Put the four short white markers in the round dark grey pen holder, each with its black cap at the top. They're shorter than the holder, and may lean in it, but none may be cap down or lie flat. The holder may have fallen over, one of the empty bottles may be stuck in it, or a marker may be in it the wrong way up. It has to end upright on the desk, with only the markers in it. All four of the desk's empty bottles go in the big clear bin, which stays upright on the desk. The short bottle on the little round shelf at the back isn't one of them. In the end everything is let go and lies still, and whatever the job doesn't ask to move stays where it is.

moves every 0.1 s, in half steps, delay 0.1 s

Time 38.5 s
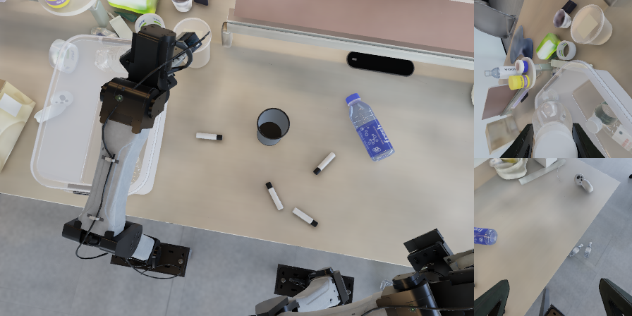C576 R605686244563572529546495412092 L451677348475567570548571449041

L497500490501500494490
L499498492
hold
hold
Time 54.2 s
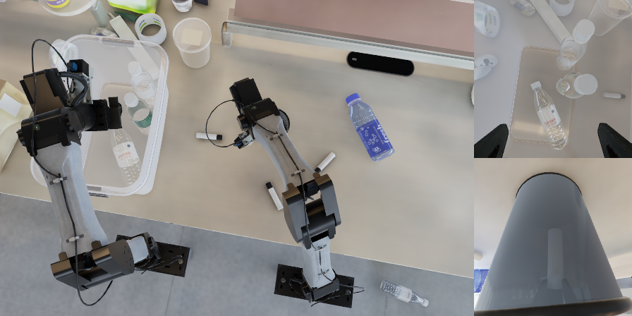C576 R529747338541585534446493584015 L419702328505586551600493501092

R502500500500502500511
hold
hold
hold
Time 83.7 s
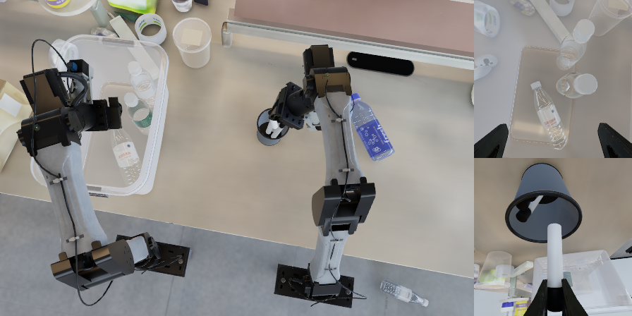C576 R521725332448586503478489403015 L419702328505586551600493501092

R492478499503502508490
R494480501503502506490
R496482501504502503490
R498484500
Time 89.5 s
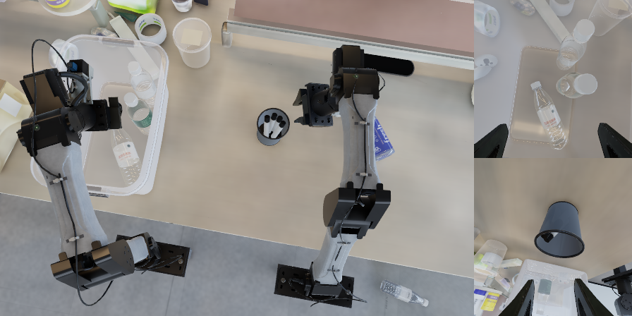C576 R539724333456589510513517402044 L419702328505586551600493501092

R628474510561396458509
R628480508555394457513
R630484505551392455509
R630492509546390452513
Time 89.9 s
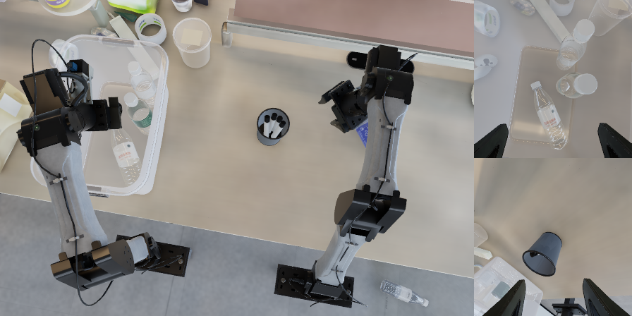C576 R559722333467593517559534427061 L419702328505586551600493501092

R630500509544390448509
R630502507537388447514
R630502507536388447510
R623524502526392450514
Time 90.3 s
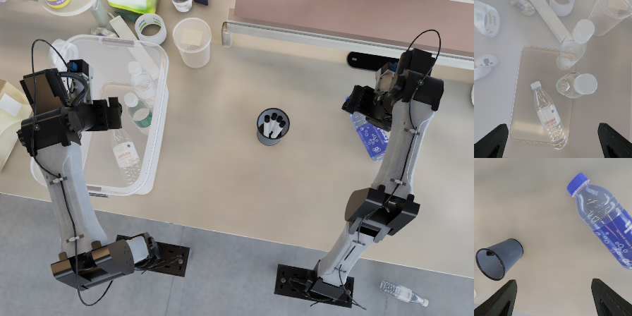C576 R579723333480596521593525472079 L419702328505586551600493501092

R617542497518394455510
R590556496510410464506
R570570497505424473500
R535582504502448484500
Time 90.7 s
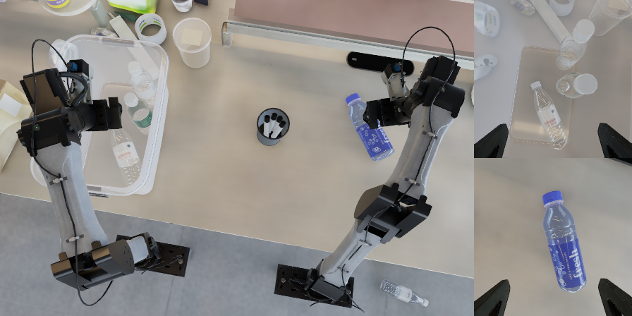C576 R595729334490597524598505519091 L419702328505586551600493501092

R511588507501466492500
R501574504499480496500
R502554500500488498500
R504526501502494500500
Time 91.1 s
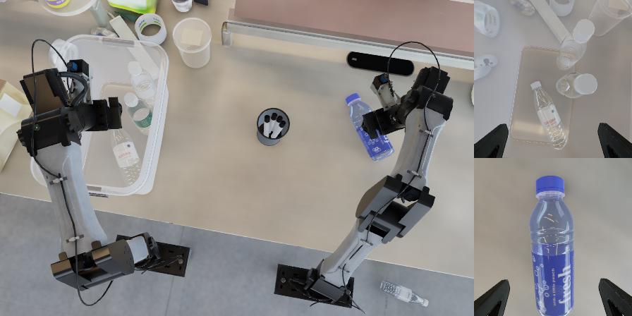C576 R598743335492597523594500535091 L419702328505586551600493501092

R502510500
R502500504
R502496504
R504494503
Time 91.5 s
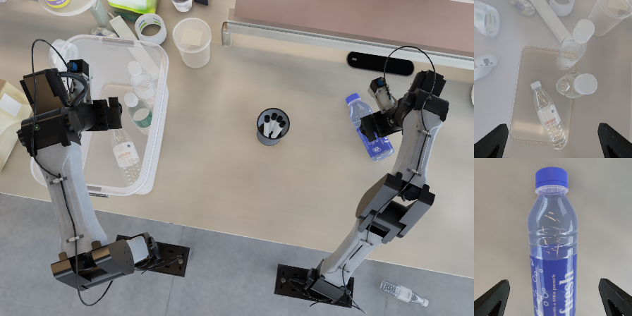C576 R598746335491597522593500536091 L419702328505586551600493501092

R504494503
R502494504
R501494504
R501494504
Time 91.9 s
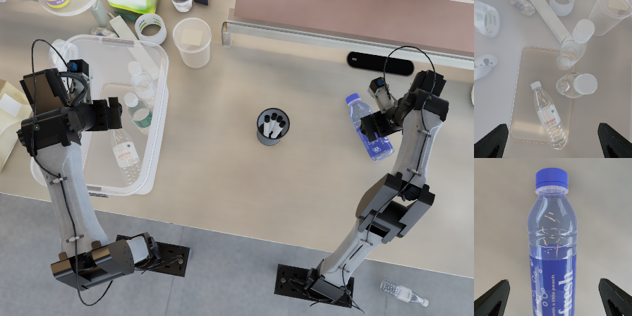C576 R598746335491597522593500538091 L419702328505586551600493501092

R501494504
R501494504
R499496504
R501494504
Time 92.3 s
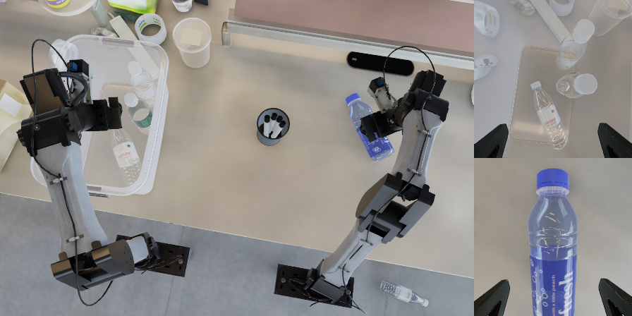C576 R598746335491597522592500538091 L419702328505586551600493501092

R501494504
R501496504
R502496502
R502496502
R502496502
R502496502
R502496502
R502496502
R502496502
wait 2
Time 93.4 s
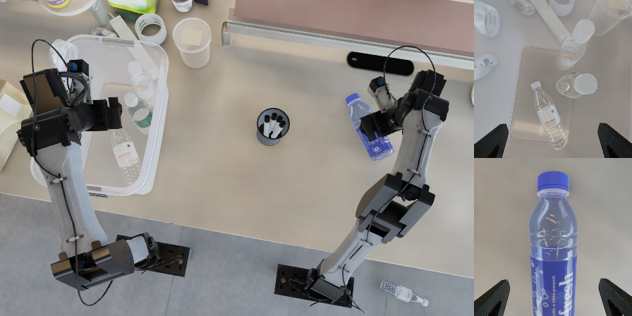C576 R598746336491597523592500538091 L419702328505586551600493501092

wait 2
R494544503498502500500
R490588503496504502500
R483610490489504506500
R477614477483504508500
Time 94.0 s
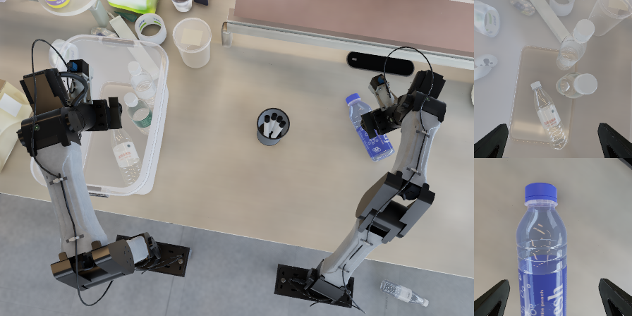C576 R599749339493596529593495537092 L419702328505586551600493501092

R479594479485504508500
R479578479485502506500
R479564480487502506500
R479558480487500506500
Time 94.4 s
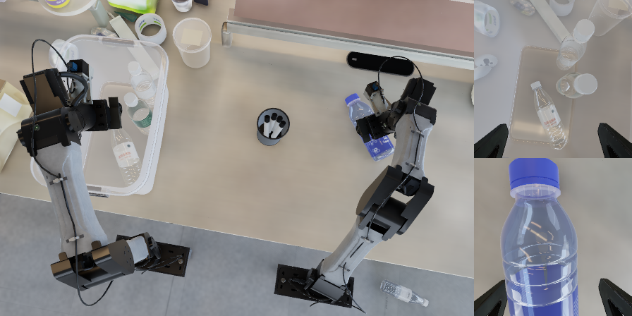C576 R599758339493596527593497536092 L419702328505586551600493501092

R479552479487500506467
R479548479487500506467
R479544479487500506484
R479544479487500506493
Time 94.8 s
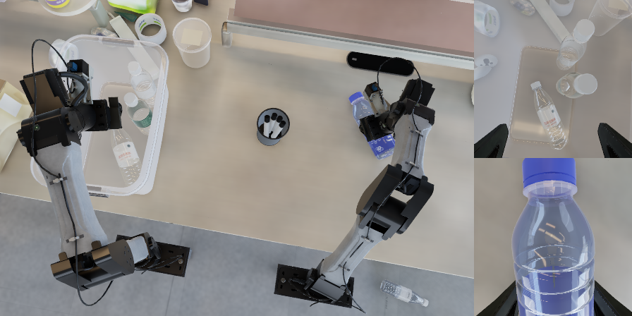C576 R599760339493596527593497536066 L419702328505586551600493501092

R479544479487500506494
R479544479487500506494
R482488484492500503504
R487434490496500501500
R472402487498498500500
R464376499506494497500
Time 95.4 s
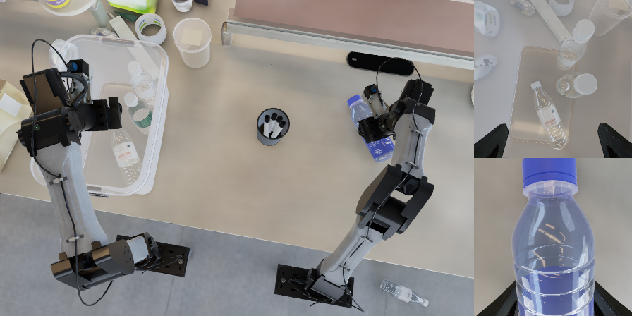C576 R597759336490597521593502536065 L419702328505586551600493501092

R434374492507488495500
R408378478505484495500
R377390468506478497500
R359410456504474498500
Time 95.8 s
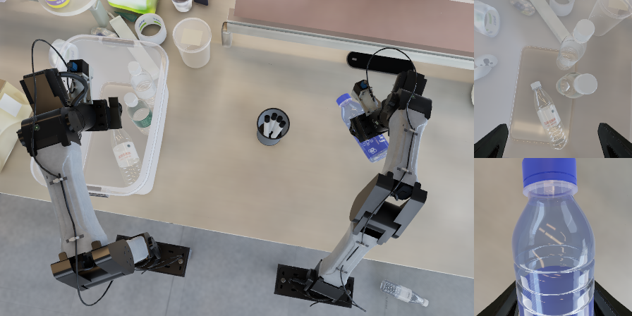C576 R585746333487598518590504543065 L419702328505586551600493501092

R350428449504470499500
R346436447506470503500
R342440446509468505500
R338444446513466508500
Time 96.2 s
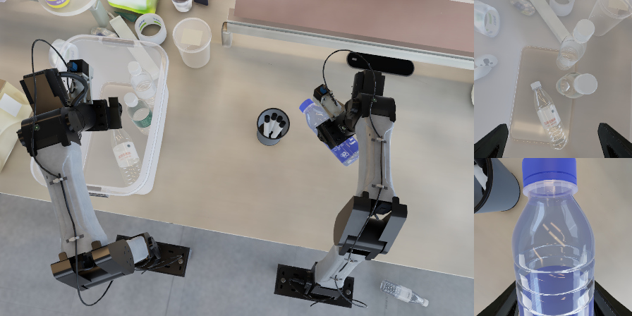C576 R559737326483597515580505559065 L419702328505586551600493501092

R339454442513464508500
R341464444515462508500
R360486447512466502500
R375506452510470497500
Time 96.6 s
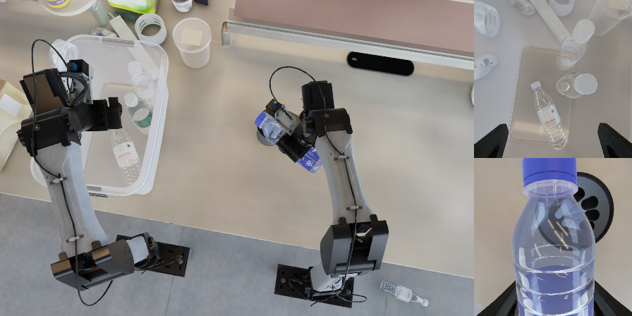C576 R531734318477596515564503577065 L419702328505586551600493501092

R393542455503476494500
R404568462499482492500
R429588469497486490500
R446606475494490489500
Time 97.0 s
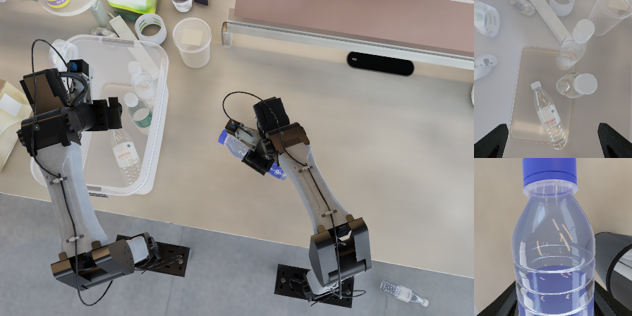C576 R510742312474596513549501587065 L419702328505586551600493501092

R478606483494496489500
R497594490497500490500
R508560497501502494500
R508534497
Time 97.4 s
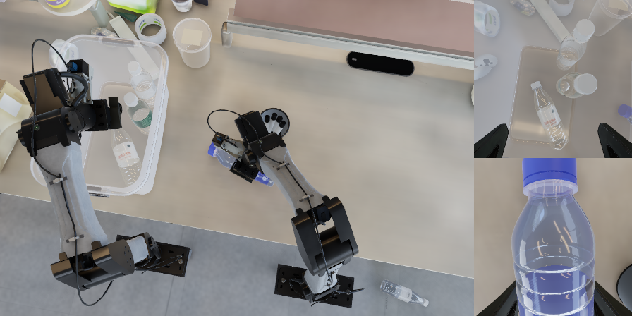C576 R504758310476597511546501589065 L419702328505586551600493501092

R509522495
R511522489499502494500
R513522488499502494500
R512520486497502492500
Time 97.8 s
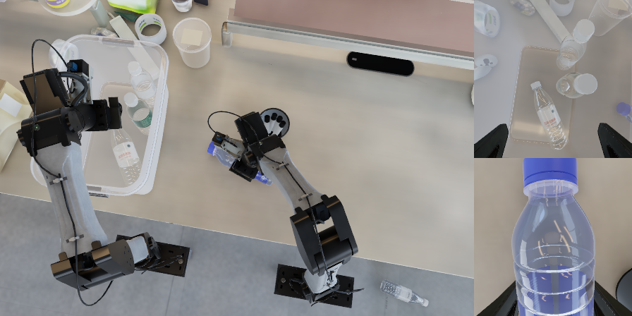C576 R503759311475596513546500589065 L419702328505586551600493501092

R512520486495502493500
R512520486495502493500
R512520486495502493500
R512520486495502493500
R512520486495502493528
R512520486495502493528
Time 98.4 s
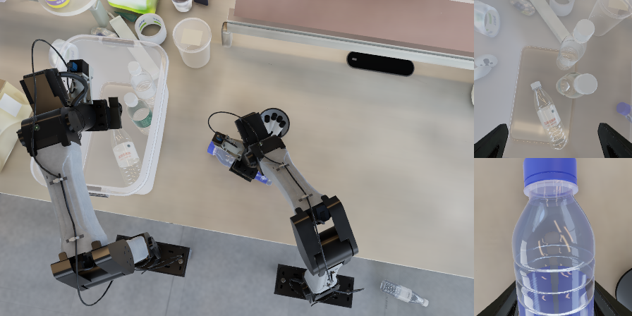C576 R503759311475596513546500589071 L419702328505586551600493501092

R511518491497500492515
R506504497
hold
hold
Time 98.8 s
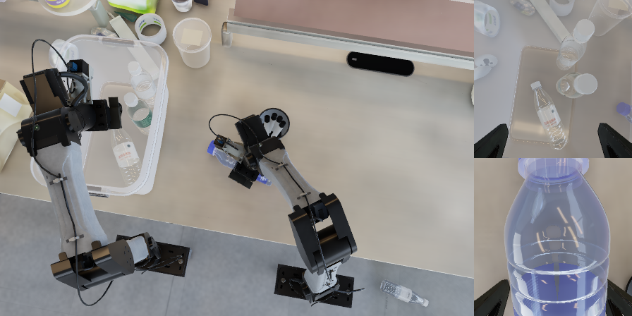C576 R505762309478597511547500588092 L419702328505586551600493501092

hold
hold
R495456509504500503500
R492416517509500505500
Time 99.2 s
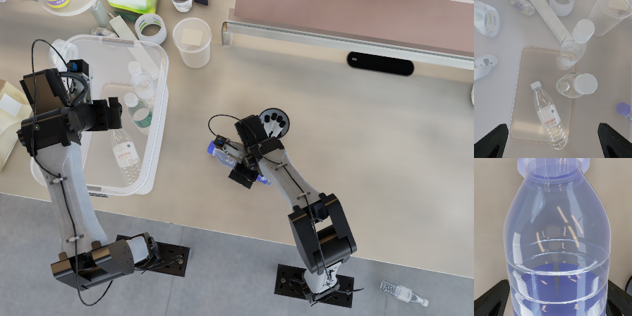C576 R505762309479597511547500588092 L419702328505586551600493501092

R491390523513500506500 L537484507503528506500
R487370536522500511500 L576468512505558509500
R504352528522504511500 L608466512506584517495
R522344517520508512500 L620474511507600521495
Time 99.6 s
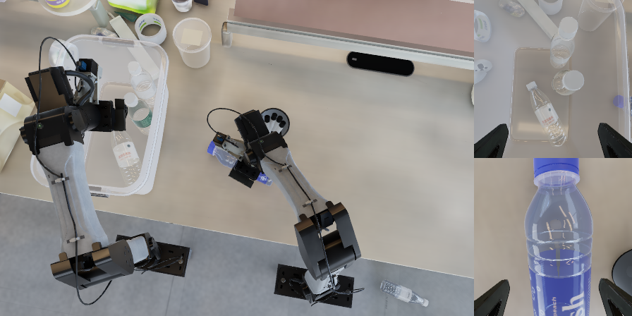C576 R505752308480597510547501588092 L425700328511586550599495487091

R540330515526512515500 L621490502505606526493
R554322515530516516500 L619496501508610527500
R566322510535520518500 L619502497510612527494
R569326505539522517500 L616506495509612525495
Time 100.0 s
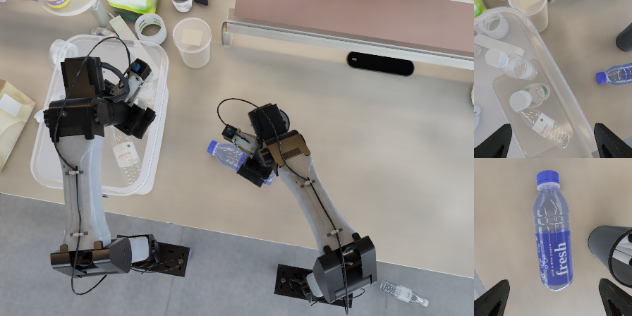C576 R512730306477596518552496585092 L445698328525588541579506439083

R570344499538522515500 L612522494507612521493
R570360495536522513500 L610534492505612520495
R556398497527518509500 L610554490500614516493
R540426501521514507500 L609568488496614513495
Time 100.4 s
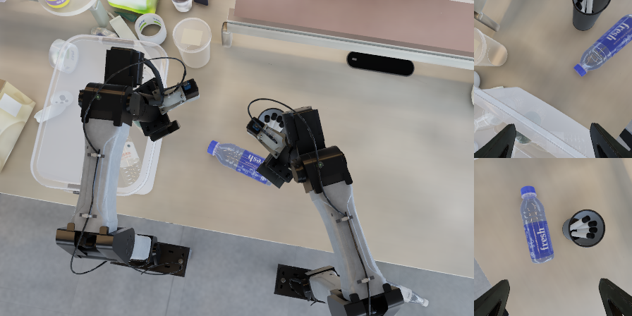C576 R523709305475590536562486577092 L464703326534591523532512406075

R525452505515508504500 L599598483487610506500
R517464504510506503500 L588620477480604501500
R513466504510504503500 L556630483481582492500
R510466503510504503500 L528634486482564486500
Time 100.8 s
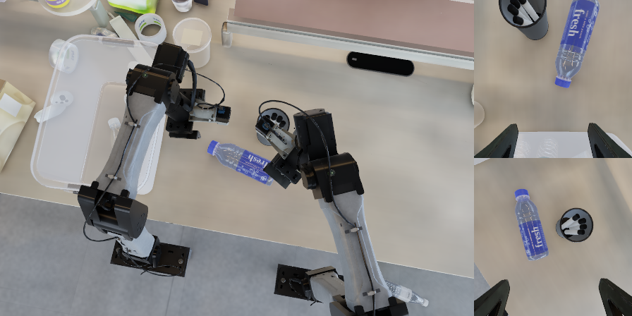C576 R526705305475588540564484575092 L478719323535594496479503402072

R510466503510504503500 L517622490488542485500
R510466503510504503500 L512608486494528489500
R508468503508504503500 L508582481493512493500
R506478503506502503500 L505562477489504495500
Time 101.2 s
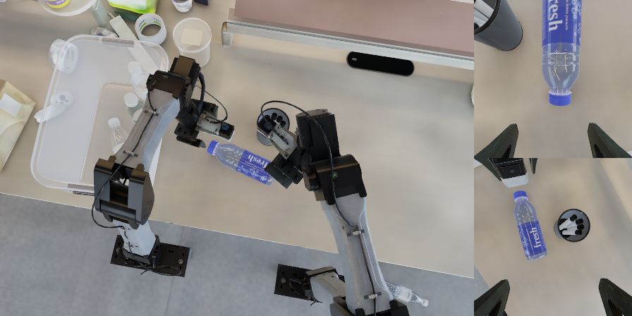C576 R527703305475587542565482574092 L481738322536592485459501409072

R502492502 L504538481489500495500
L506524485491500495500
L507516489493500495500
L505514491494500497500
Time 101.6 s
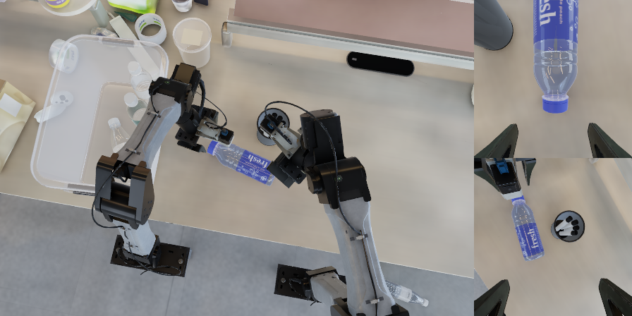C576 R528701305475586544566481573092 L481743321536592483459500409072

L505514491494500497500
L505512491494500497500
L505512493494500497500
L503510496
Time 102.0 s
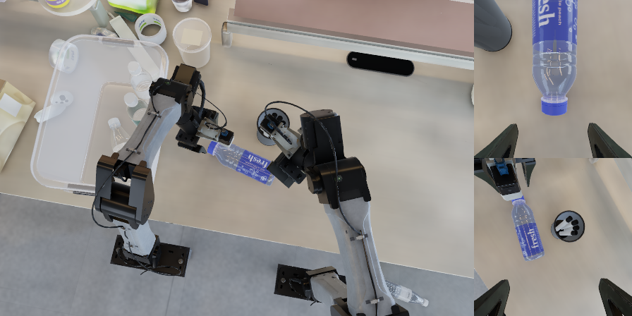C576 R528701305475586544566481573092 L481743320537591482459499409072

L502506498
hold
hold
hold
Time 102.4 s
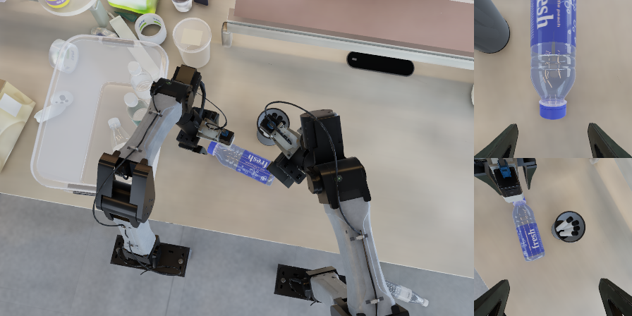C576 R528701305475586544566482573092 L482744320538590481459498409072

L504536499
L510572499500502500500
L509584489
L508574485494502503500
L509546489
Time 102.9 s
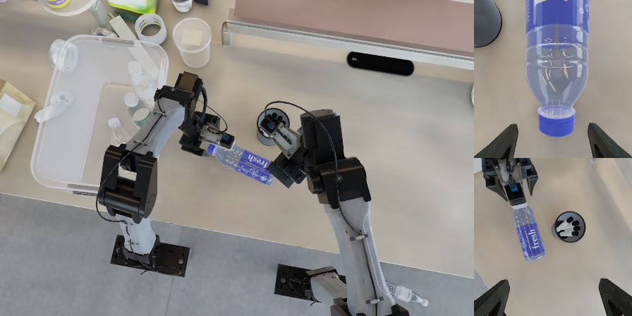C576 R528701305475586544566482573092 L482755320539590482459499409072

L511530493
L509520493
L507516493
L507510493498500502460
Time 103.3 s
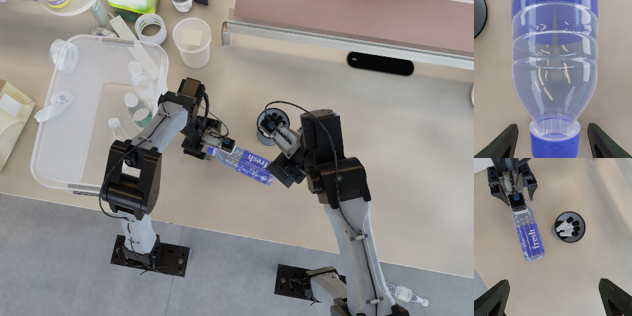C576 R528701305475586544566482573092 L483761320538590481458499409072

L507504495498500502460
L505502495498500502480
L505502495498500502491
L506502497498500502491
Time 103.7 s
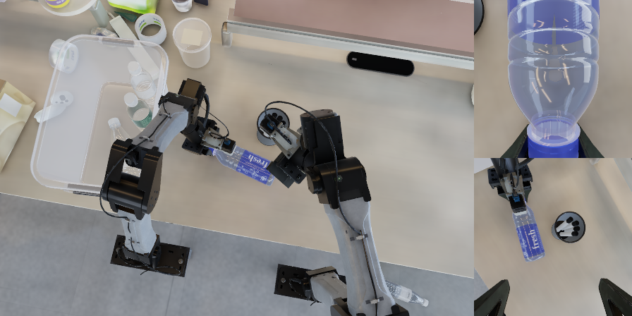C576 R528701305475586544566482573092 L483761319538590481458499409040

L506502497498500502491
L501454508504502501490
L497408521512502502490
L495362525526504513490
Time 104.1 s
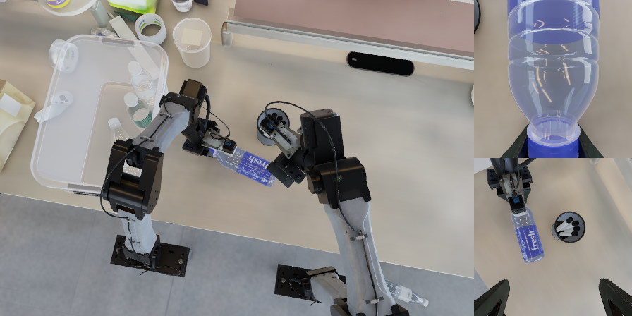C576 R528701305475586544566482573092 L483760318537590478458495409040

L495330527541504523490
L478308519552492526490
L458306516558476527490
L425314512561454522490
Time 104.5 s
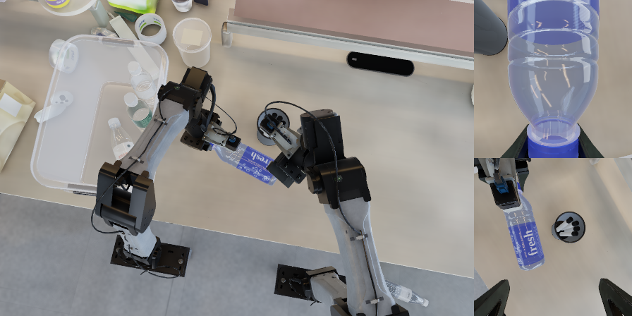C576 R527701305475586544566482573092 L483737318528595489457503410040

L405318510565438516490
L394322506568426509490
L384324505569418503490
L367356497563410502490
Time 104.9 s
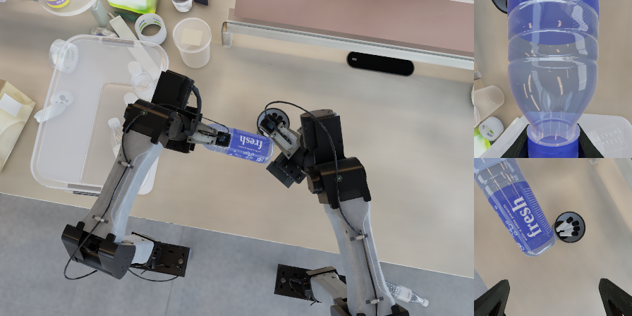C576 R527701305475586544566482573092 L472712317520595525480529406040

L354384491555404503490
L341404486551398505490
L332420483547396506490
L322428481546394512490
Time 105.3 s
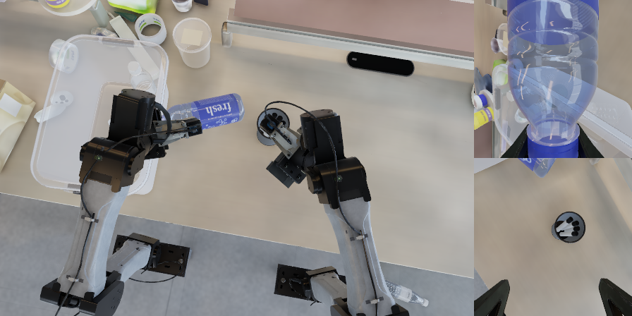C576 R527701305475586544566482573092 L452694317501583556521554419040

L315430471543392519490
L318454467525402535490
L324472466506410548490
L361486472494432547490
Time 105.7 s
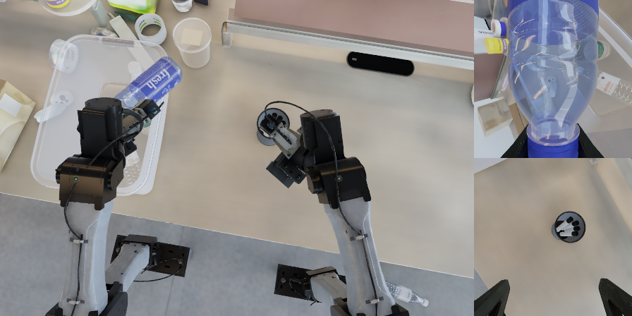C576 R528701305475586544566482573092 L427687315465572560548569446040

L394490477490450544490
L432484476494470531490
L453480476499480520490
L467480478502486514490
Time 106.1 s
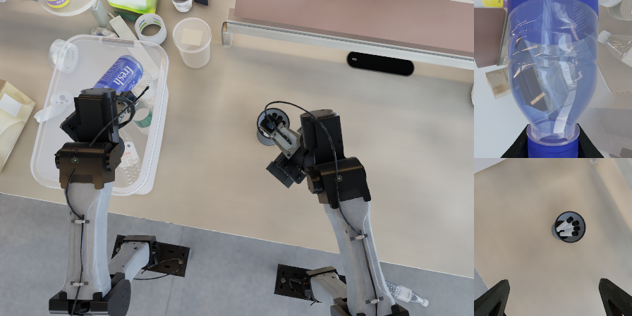C576 R528701305475586544566482573092 L414688315443567547547574451040

L473482479502488512490
L475482481502490512490
L478482483503490510490
L482486484503492508490
